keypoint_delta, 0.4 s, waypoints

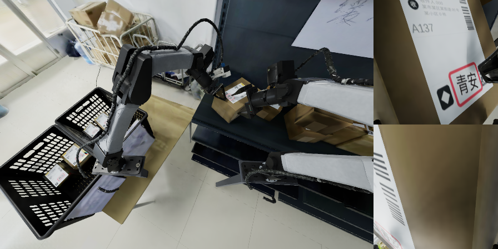R 217 448 350, -48 77 41, 36 60 -71, 87. L 145 453 400, 70 63 -34, 19 -62 -76, 89. Camera 552, -3 88 48, 100 3 0

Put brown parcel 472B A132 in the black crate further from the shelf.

R496450510493475506488489531 L511456484492480484512487469
